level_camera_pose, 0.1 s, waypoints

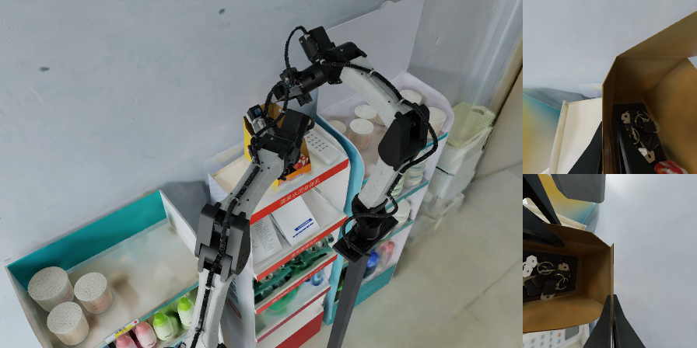R 31 761 983, -77 63 6, -46 -63 62, 2. L -13 831 881, -39 55 74, 85 -9 51, 16. Camera 1097, 0 73 68, 100 0 0
R508690496423563506454437562002 L497708470461555574585491551016

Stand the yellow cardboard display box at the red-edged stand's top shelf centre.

R509690496420559501452434557000 L499708473459552575583489554000
